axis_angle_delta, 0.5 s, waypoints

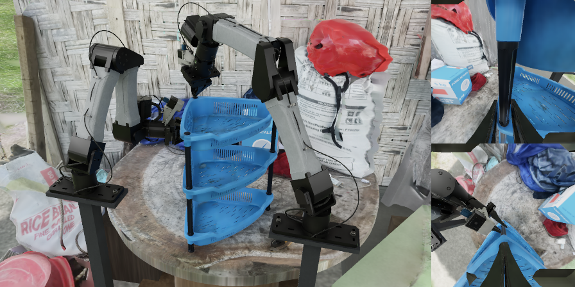R 309 92 406, 26 32 -91, 78 -62 0, 2. L 305 95 271, 24 -97 -8, -97 -24 4, 23. Camera -818 -287 879, 85 23 -48, 27 -96 0

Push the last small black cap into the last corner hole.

right position: 0.0 -0.1 3.4; rotation: 0.81 -0.58 0.00 4.7; gripper: 3.0
left position: -1.1 4.6 0.8; rotation: 0.90 0.42 0.07 6.7; gripper: 4.5
